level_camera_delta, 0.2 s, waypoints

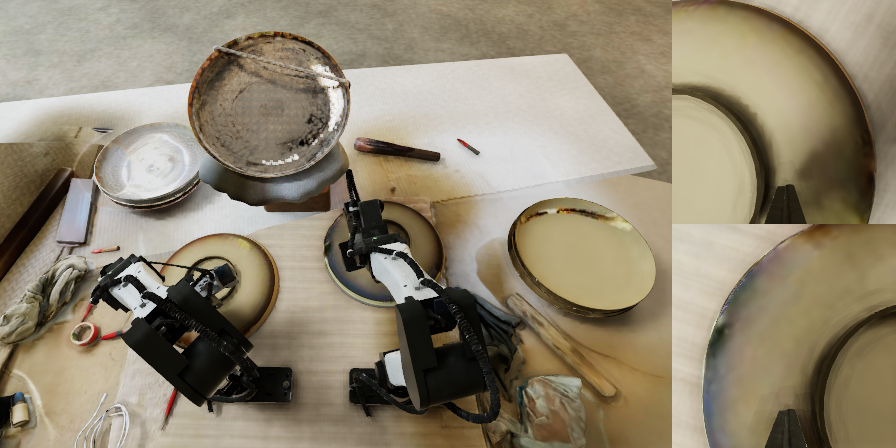R 40 799 434, -16 87 47, 95 1 32, 0. L -271 790 299, 41 87 27, 51 3 -86, 0. Camera 858, -1 84 54, 100 1 0

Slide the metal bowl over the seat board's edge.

R499499503502501500500 L509507495499499494500
